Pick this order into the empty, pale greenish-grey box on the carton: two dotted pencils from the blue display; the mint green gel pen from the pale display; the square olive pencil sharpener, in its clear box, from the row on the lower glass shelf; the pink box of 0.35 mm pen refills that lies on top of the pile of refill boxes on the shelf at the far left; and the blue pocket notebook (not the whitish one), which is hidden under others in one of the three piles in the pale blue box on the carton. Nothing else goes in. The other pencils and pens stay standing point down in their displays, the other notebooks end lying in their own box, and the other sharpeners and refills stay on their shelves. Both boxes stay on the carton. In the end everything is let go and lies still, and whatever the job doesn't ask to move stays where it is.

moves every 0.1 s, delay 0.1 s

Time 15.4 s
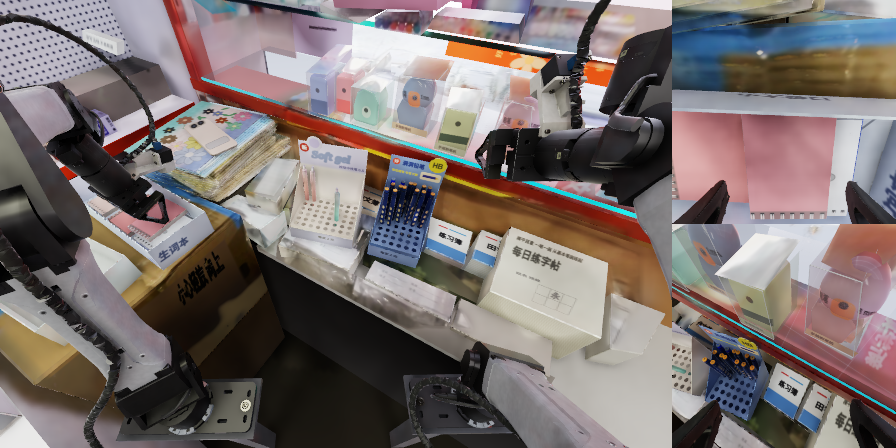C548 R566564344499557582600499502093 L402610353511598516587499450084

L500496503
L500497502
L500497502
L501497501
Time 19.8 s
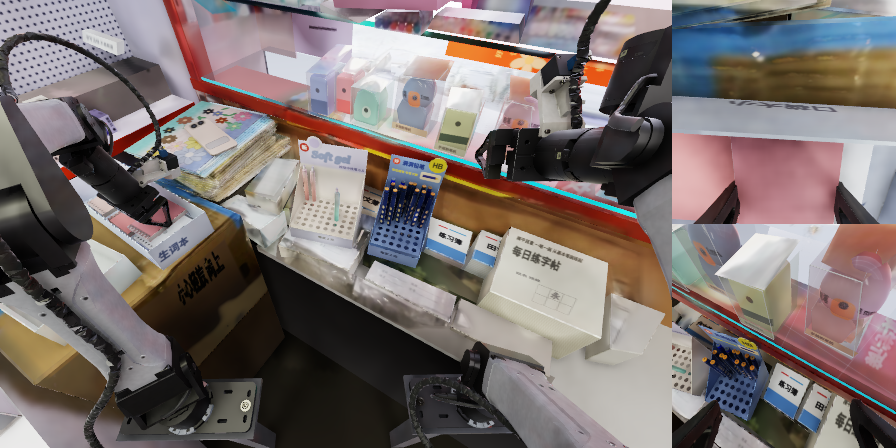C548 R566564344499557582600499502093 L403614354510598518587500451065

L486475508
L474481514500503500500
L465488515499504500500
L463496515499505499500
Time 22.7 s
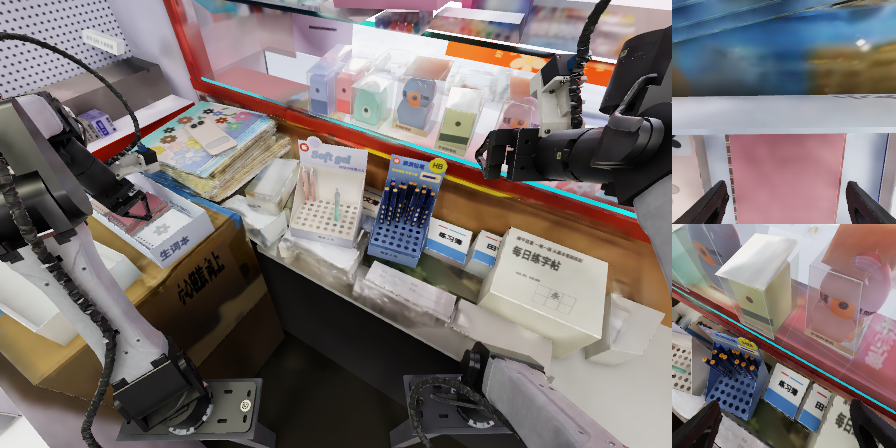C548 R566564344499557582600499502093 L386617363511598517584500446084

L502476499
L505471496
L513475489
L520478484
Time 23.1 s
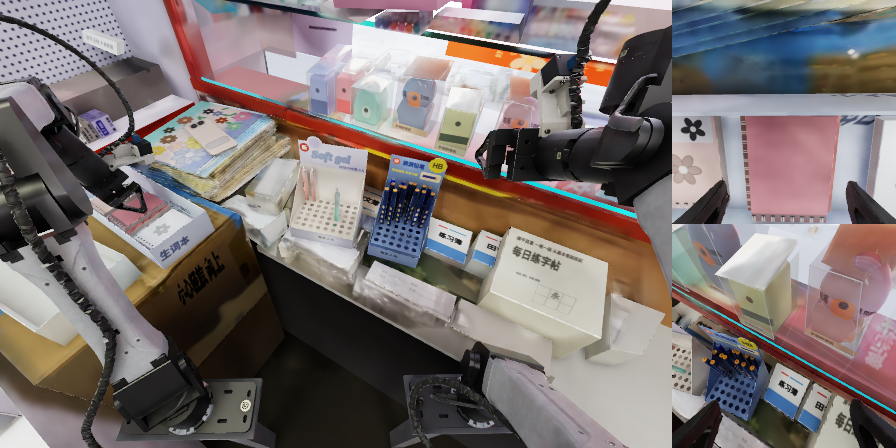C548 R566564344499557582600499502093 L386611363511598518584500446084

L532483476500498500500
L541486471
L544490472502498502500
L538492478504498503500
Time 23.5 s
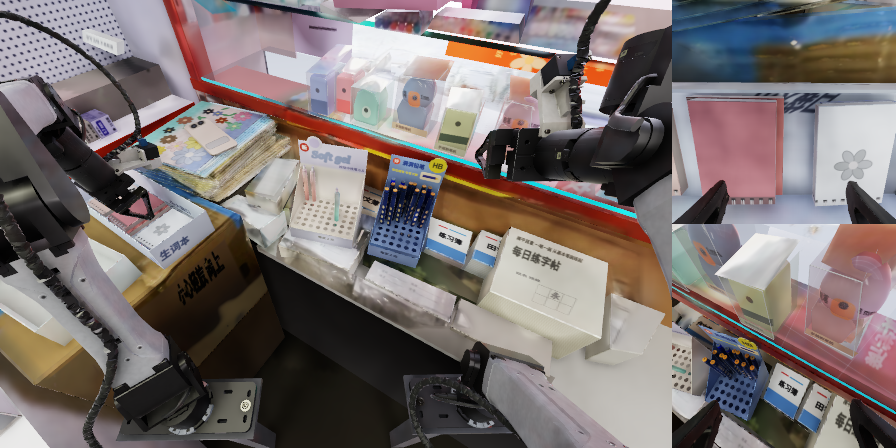C548 R566564344499557582600499502093 L398609353514598514585496447084

L527494486504497504500
L518496491504497504500
L508495497504498504500
L502496500503498504500
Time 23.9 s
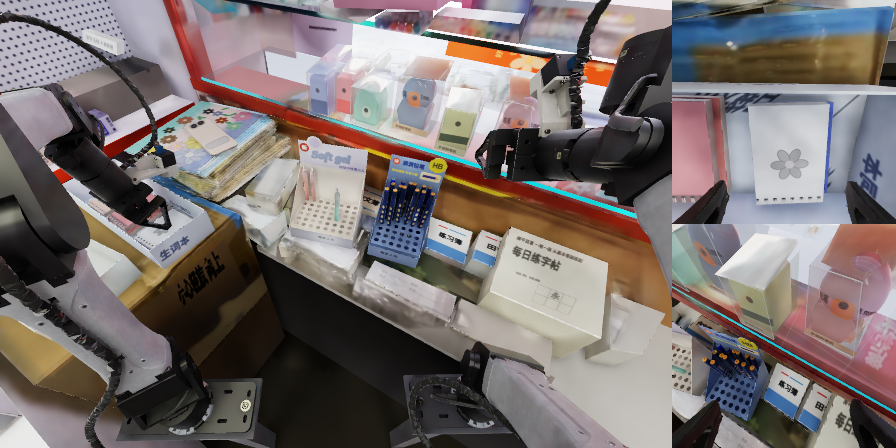C548 R566564344499557582600499502093 L406609348513598515586497449084

L499495501503499504500
L499495500502500503500
L500495500502500503500
L500495499502500503500
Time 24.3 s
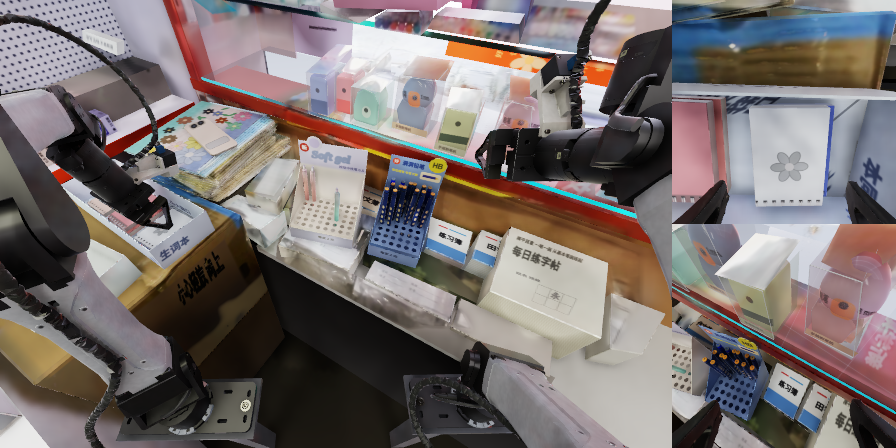C548 R566564344499557582600499502093 L406609349512598516586498449084

L500495499502500503500
L500496500
hold
hold
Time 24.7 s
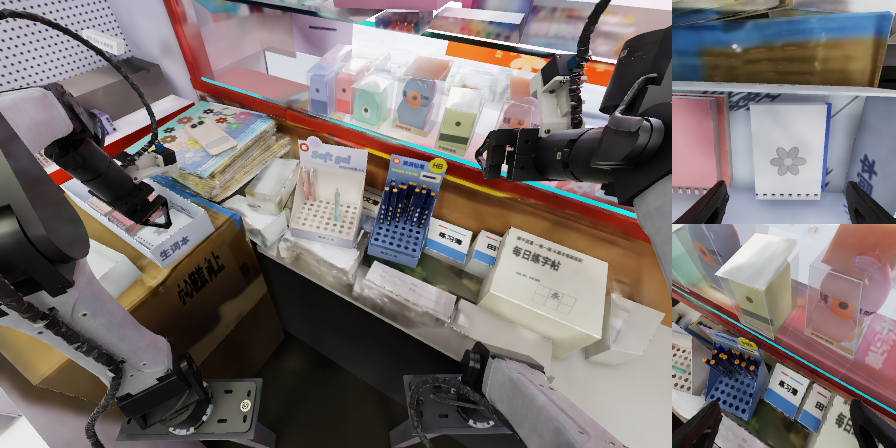C548 R566564344499557582600499502093 L406607349510598518586501449084

hold
hold
L501506500
L501510501
L502515501
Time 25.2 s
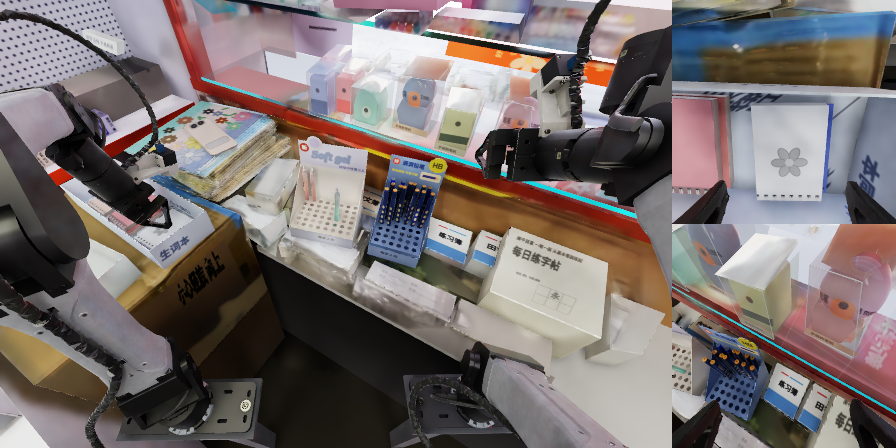C548 R566564344499557582600499502093 L407608348510598518586500449084

L501518503500499500500
L501519503
L499518504
L499516503
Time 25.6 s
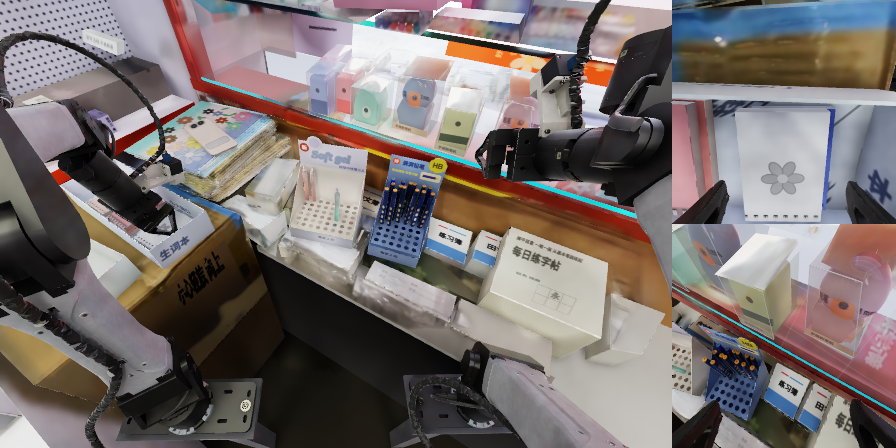C548 R566564344499557582600499502093 L408614348510598517587500450084

L498514503
L498511503
L498507503
L499505503
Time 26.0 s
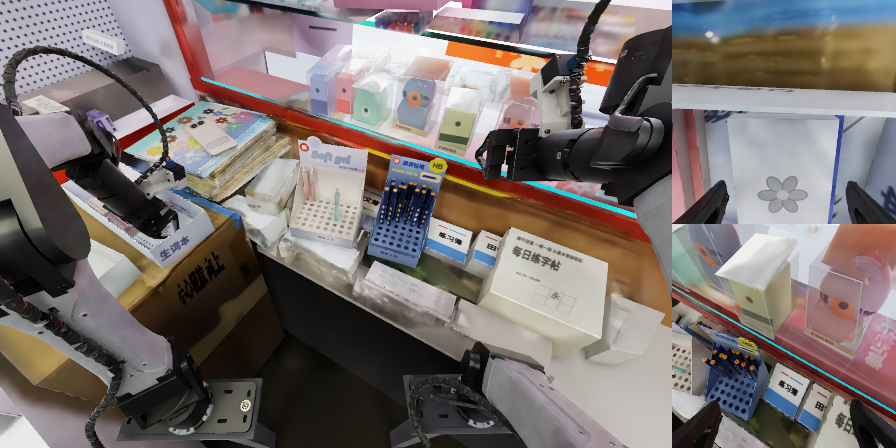C548 R566564344499557582600499502093 L407616349509598518587501450084

L500505501
L500505500
L500505500
L500504499
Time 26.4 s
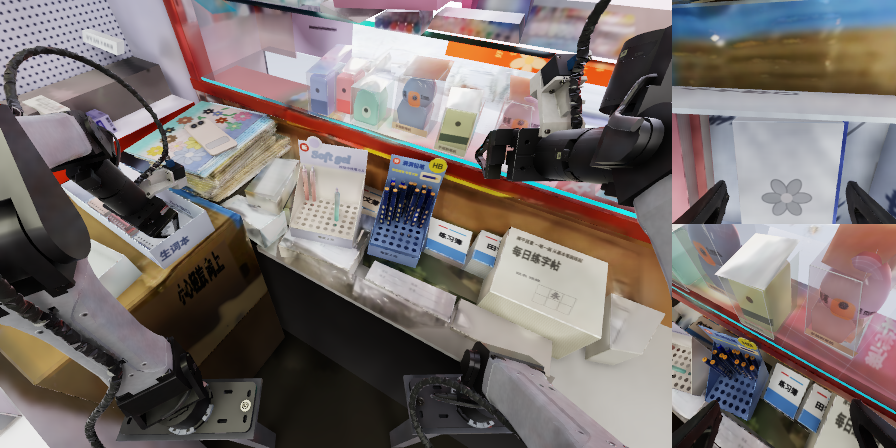C548 R566564344499557582600499502093 L407617349509598518587501450084

L500503500
hold
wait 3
L500500500500500500494
L500500500500500500494
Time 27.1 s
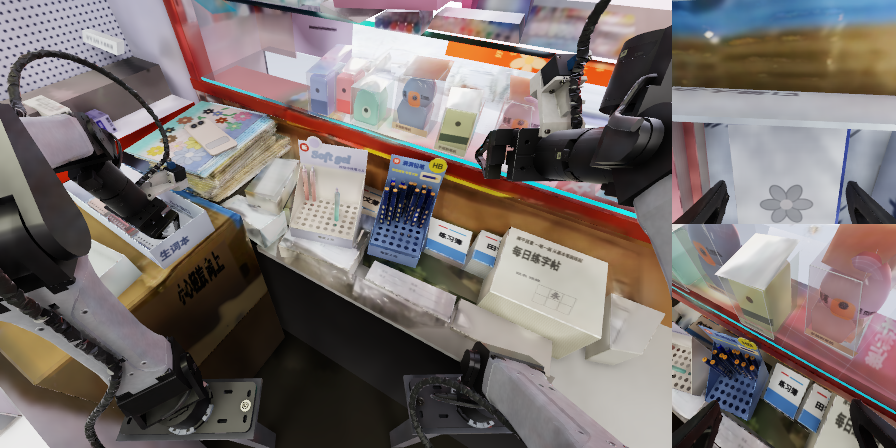C548 R566564344499557582600499502093 L407617349510598518587500450082

L500499500500500500488
L500499500500500500488
L500499500500500500488
L500499500500500500488
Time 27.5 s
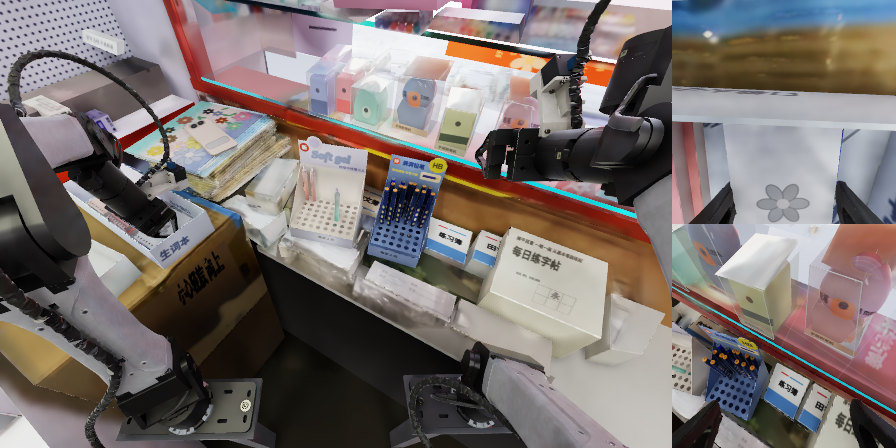C548 R566564344499557582600499502093 L407617349510598517587500450066

L500499500500500500488
L500499500500500500488
L500499500500500500494
L500499500500500500494
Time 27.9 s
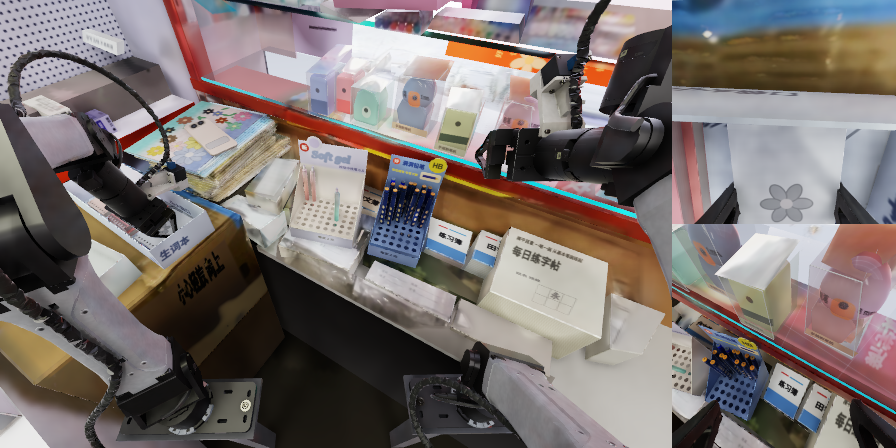C548 R566564344499557582600499502093 L407617349510598517587500450065

L499493500500500500494
L499487501500500500504
L497477502
L495470504
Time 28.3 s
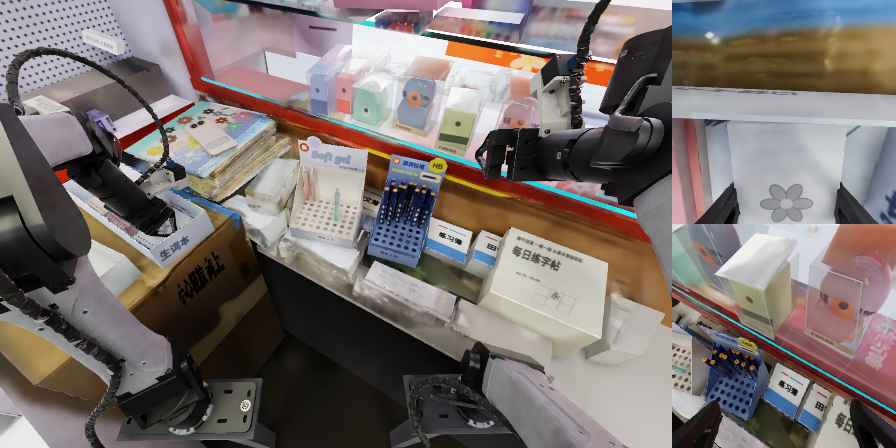C548 R566564344499557582600499502093 L407615349510598518587500450065

L489474506
L484481508499501499500
L472491513498503499500
L462496518498504499500
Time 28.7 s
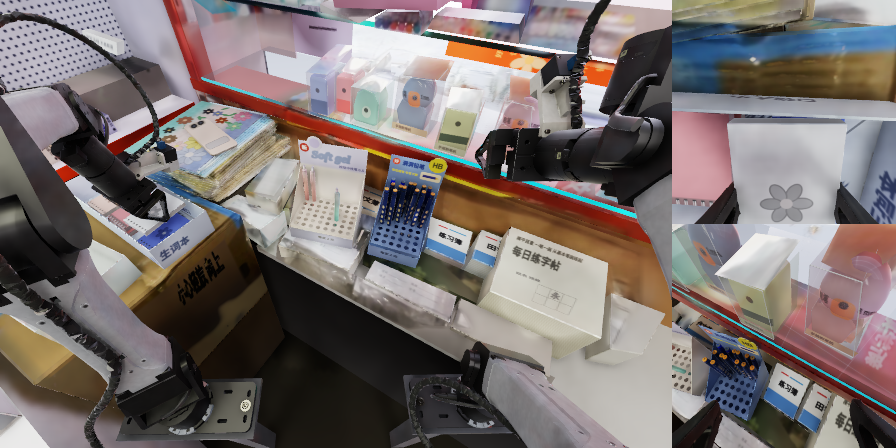C548 R566564344499557582600499502093 L402608354509598519587502450065

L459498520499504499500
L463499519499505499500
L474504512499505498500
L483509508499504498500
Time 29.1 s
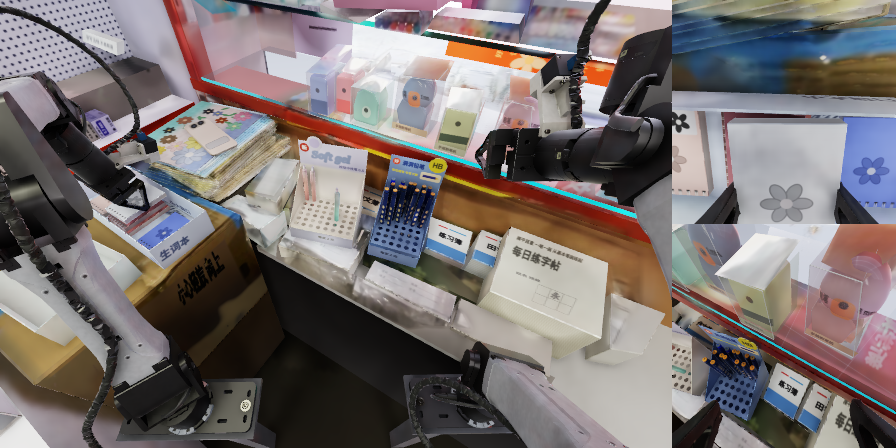C548 R566564344499557582600499502093 L390609362508598518586502449065

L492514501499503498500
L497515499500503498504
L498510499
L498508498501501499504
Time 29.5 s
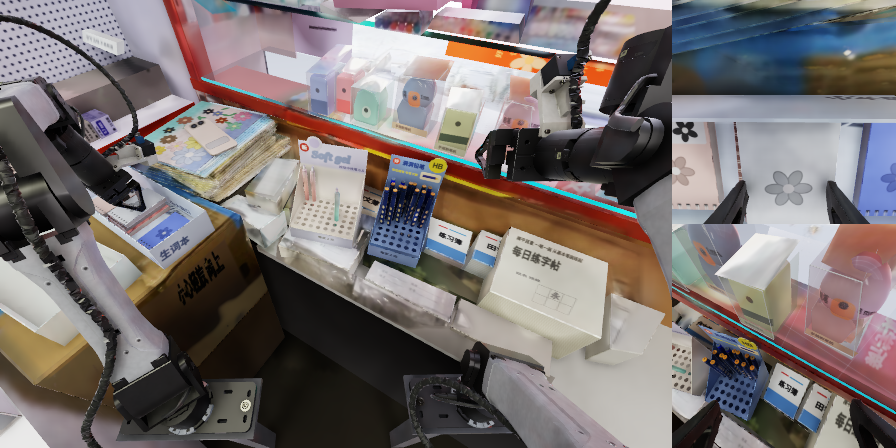C548 R566564344499557582600499502093 L387612364510598517584500447055

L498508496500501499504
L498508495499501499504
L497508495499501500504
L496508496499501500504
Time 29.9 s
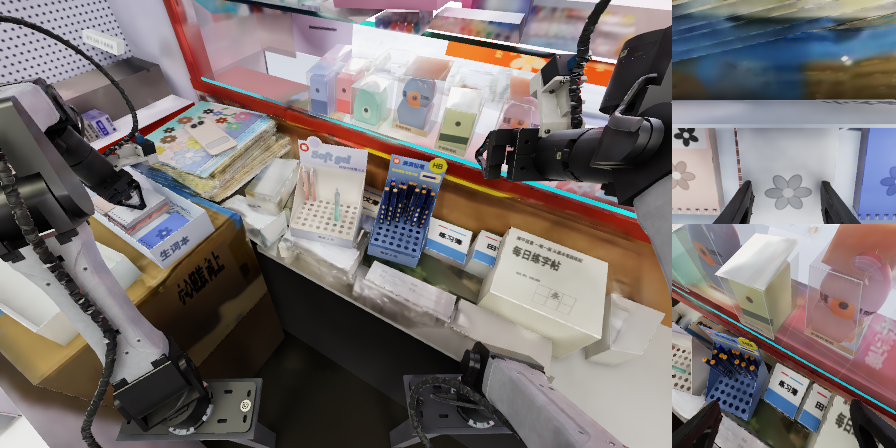C548 R566564344499557582600499502093 L388612364511598518584500446047

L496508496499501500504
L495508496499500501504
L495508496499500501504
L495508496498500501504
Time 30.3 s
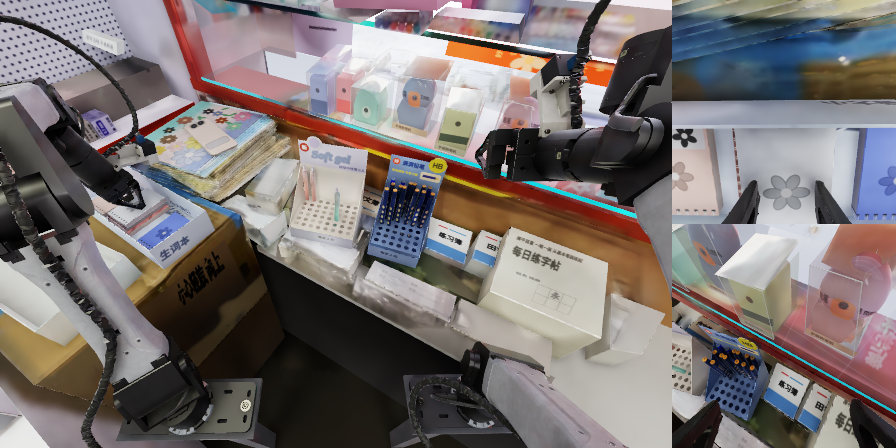C548 R566564344499557582600499502093 L388612364512598518584500446039

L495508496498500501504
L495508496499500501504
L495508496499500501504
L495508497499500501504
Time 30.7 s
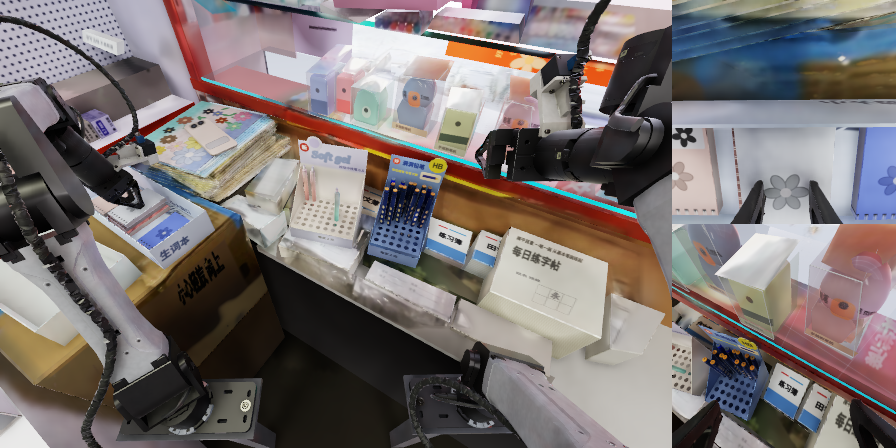C548 R566564344499557582600499502093 L388612364512598518584500446031

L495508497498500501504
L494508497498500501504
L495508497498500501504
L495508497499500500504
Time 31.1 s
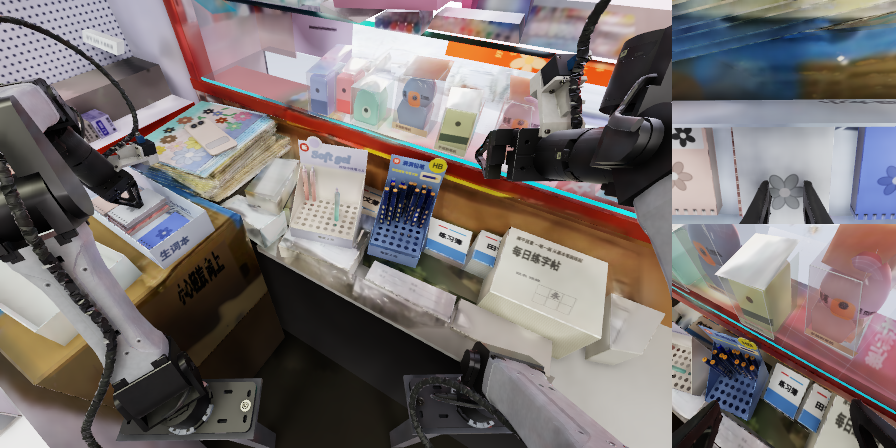C548 R566564344499557582600499502093 L388612363512598518584500446023

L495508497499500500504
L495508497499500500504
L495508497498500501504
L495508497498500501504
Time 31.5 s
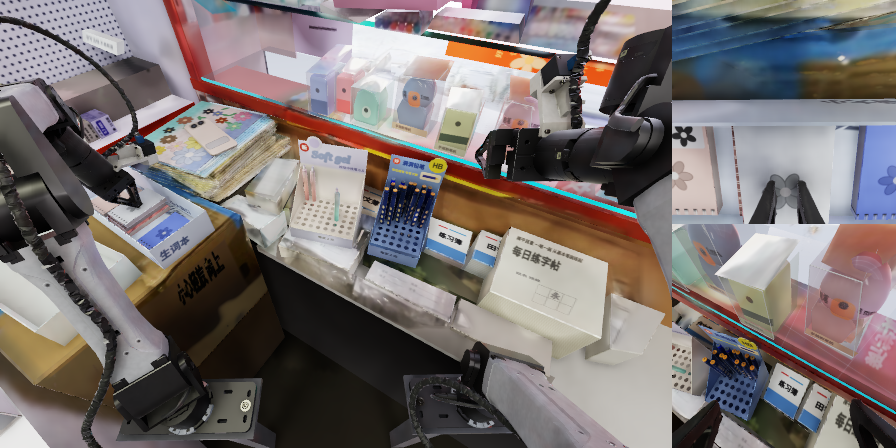C548 R566564344499557582600499502093 L388612363512598519584500446015

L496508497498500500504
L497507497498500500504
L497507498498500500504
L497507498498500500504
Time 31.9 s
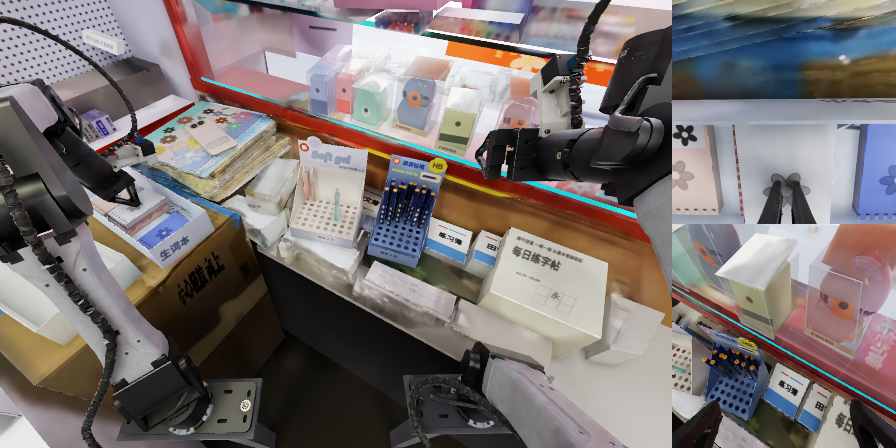C548 R566564344499557582600499502093 L388612363512598519584500446008

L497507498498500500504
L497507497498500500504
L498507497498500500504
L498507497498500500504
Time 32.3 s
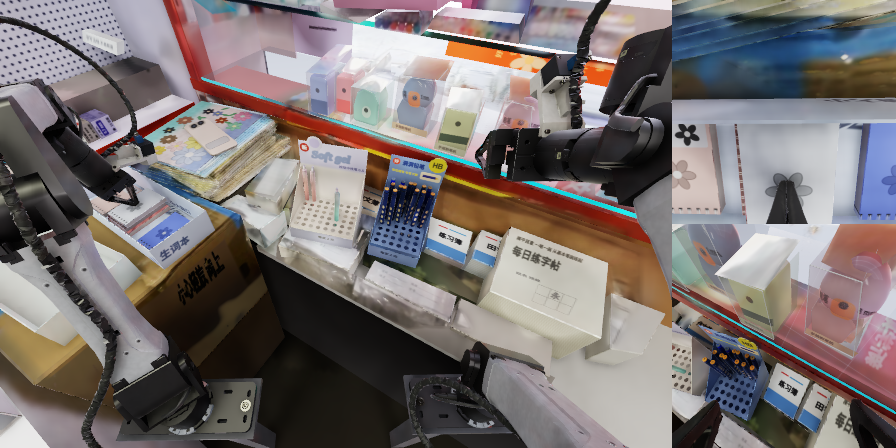C548 R566564344499557582600499502093 L387612364511597519584501446000

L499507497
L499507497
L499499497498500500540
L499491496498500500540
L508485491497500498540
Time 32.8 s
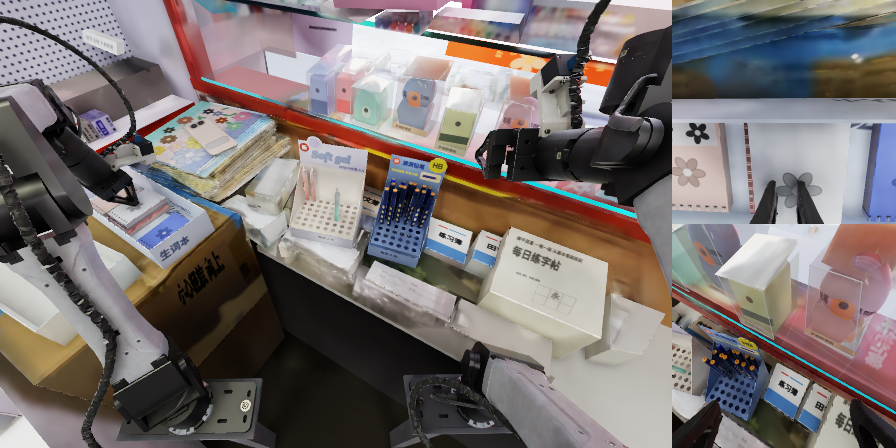C548 R566564344499557582600499502093 L384612365508597521584505446039

L519480485496500496540
L533482477497500496538
L545484471498499497519
L554486465500498498500
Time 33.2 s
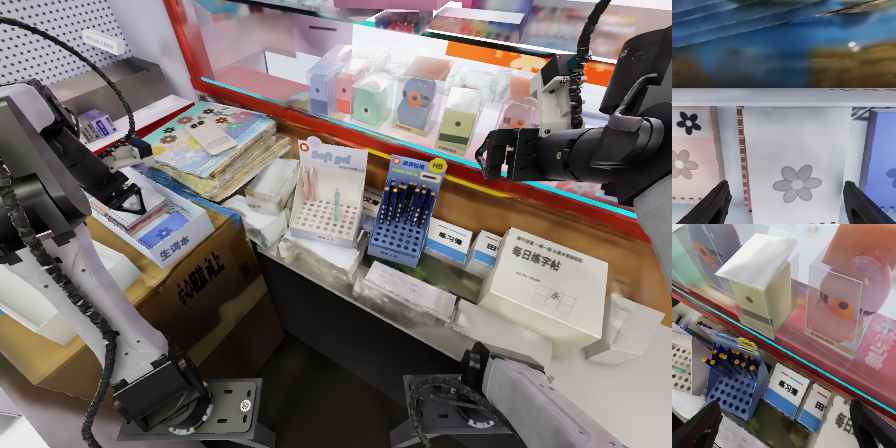C548 R566564344499557582600499502093 L389614357511598514585498447084

L555482473504497500500
L543480484507497502500
L533483491507497501500
L518484500507497501500
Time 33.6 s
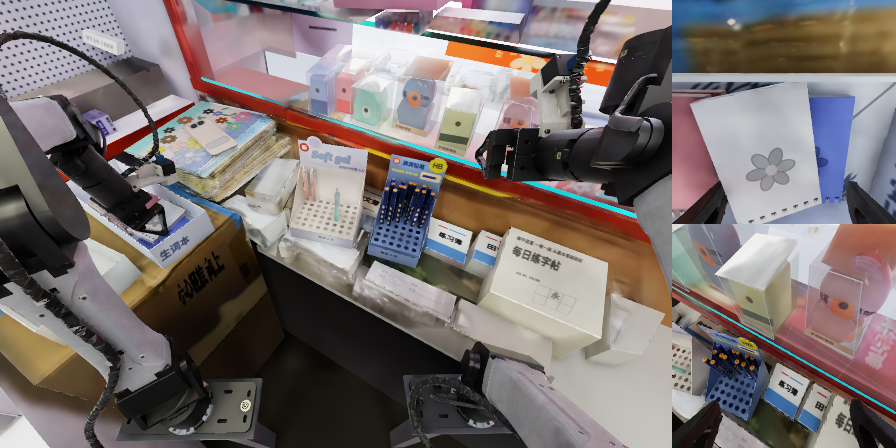C548 R566564344499557582600499502093 L403614348512599512585496447085

L510484504506497501500
L506482506506498501500
L506481505506499501500
L507481504506500500500
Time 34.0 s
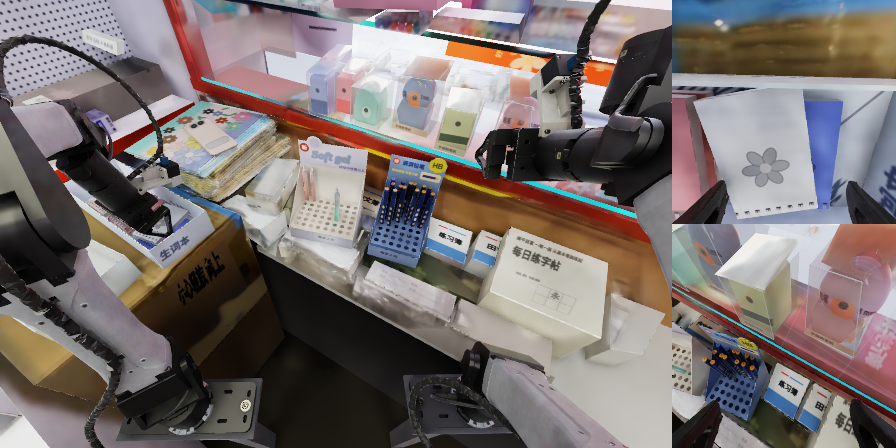C548 R566564344499557582600499502093 L405614348510599513586498449085

L508481504506500500500
L507483504505500500500
L506489503503500499500
L504495502
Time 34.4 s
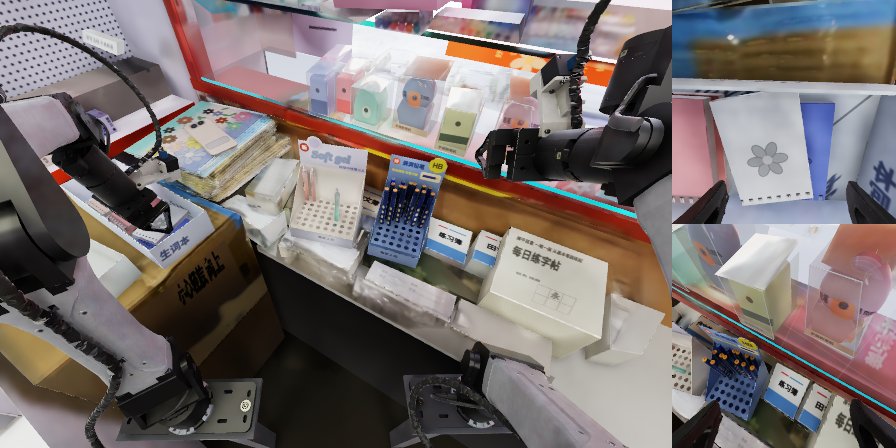C548 R566564344499557582600499502093 L406610348509598517586501449085

L502498501
L501498502
L500499502
hold
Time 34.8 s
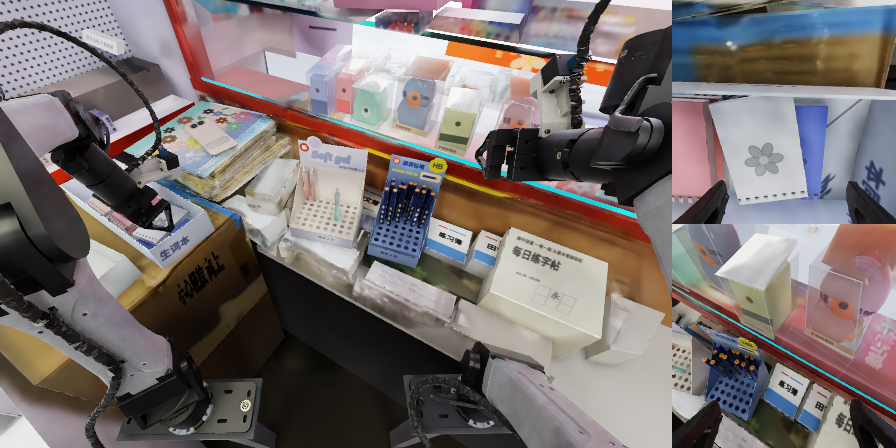C548 R566564344499557582600499502093 L407609349510598518586500449085

hold
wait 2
L498503501500497500494
L496505503500495500494
L493509505500490500494
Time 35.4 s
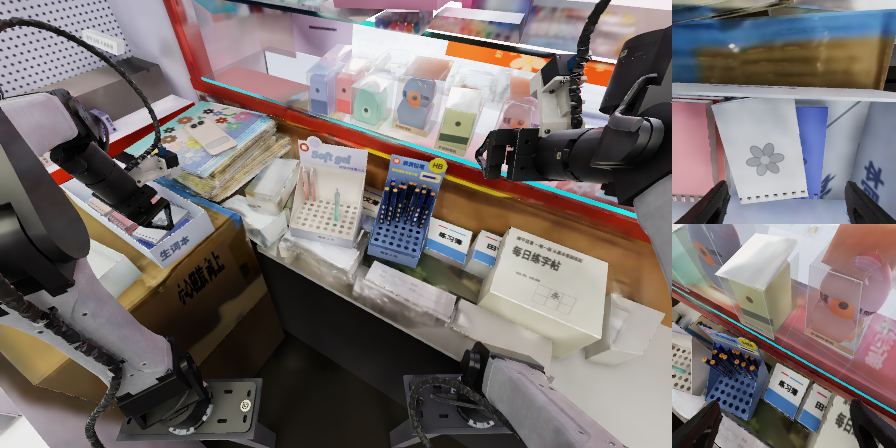C548 R566564344499557582600499502093 L407609349510598518587500451079

L491512507500487500500
L490514508500487500500
L490514507499488501500
L492512504499491501500
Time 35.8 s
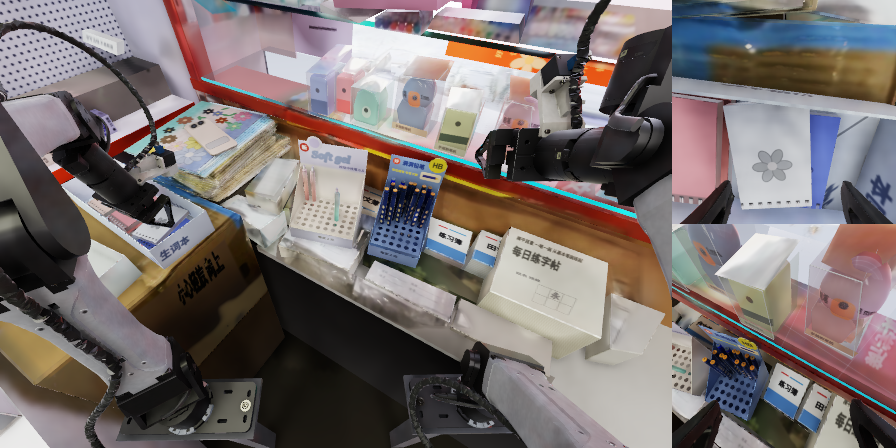C548 R566564344499557582600499502093 L405611351509598520592500460077

L493510501499494501500
L494508499499496501500
L495508498498498502500
L496508498
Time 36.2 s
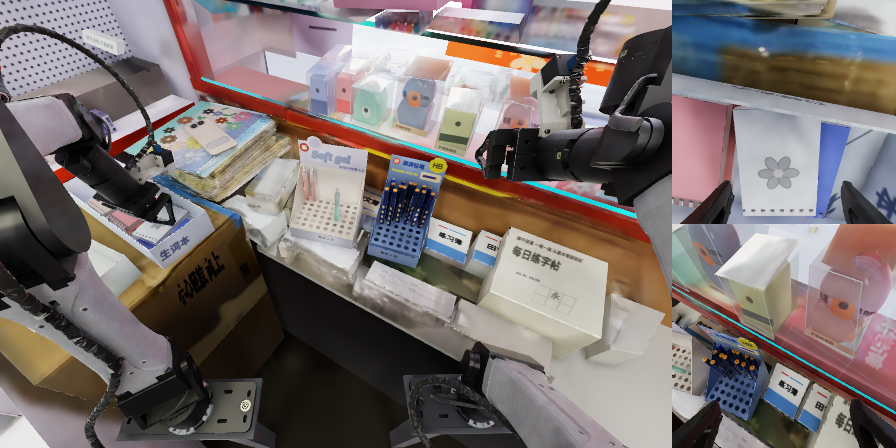C548 R566564344499557582600499502093 L405611352509598520593499464077

L496508498
L496508497
L497506497
L499503499
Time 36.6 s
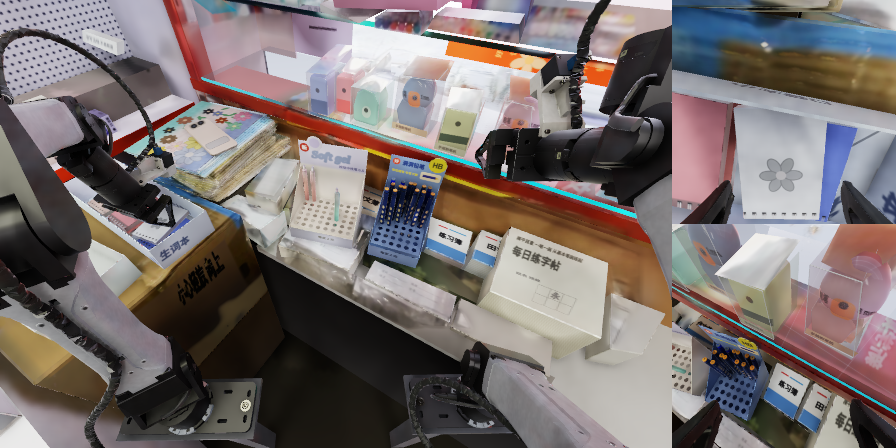C548 R566564344499557582600499502093 L404613352507598519593500464077

hold
hold
hold
hold
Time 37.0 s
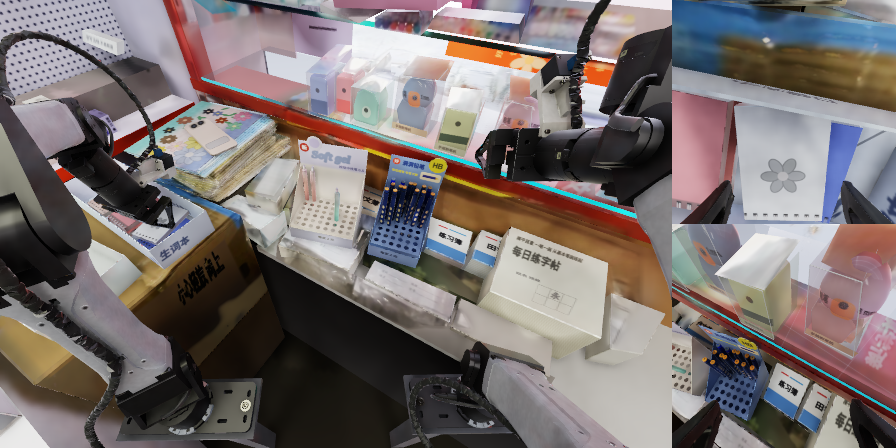C548 R566564344499557582600499502093 L404613352506598519594501465077

L499503500
L498506500
L498508500
L499509501
L500508501
L500507501
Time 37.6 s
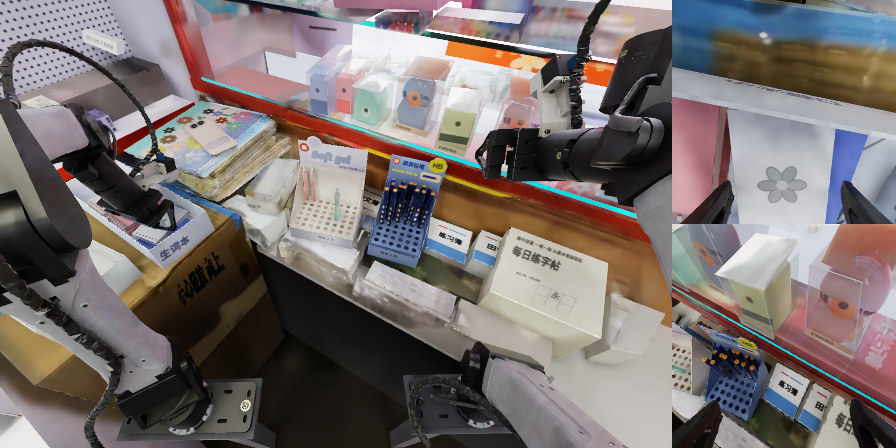C548 R566564344499557582600499502093 L404616351507598518594500465077

L500504501
L499501502
L499500502
hold
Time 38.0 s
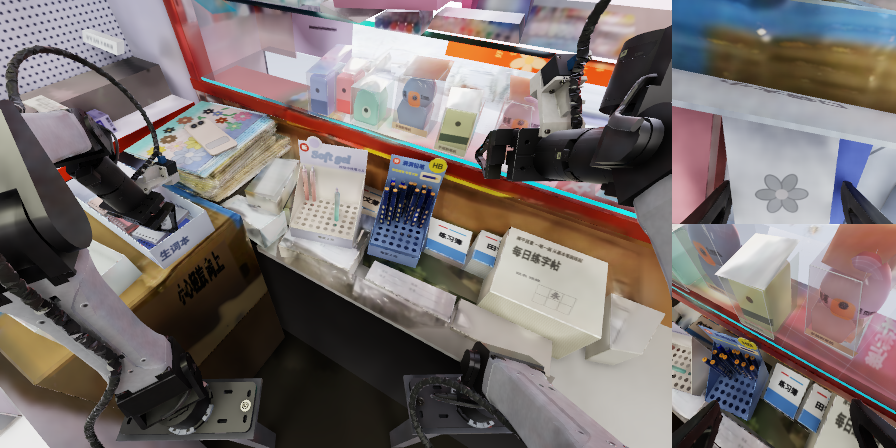C548 R566564344499557582600499502093 L404617352507598518594500465077

hold
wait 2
L500500500500500499495
L500500500500500499495
L500499500501500500490
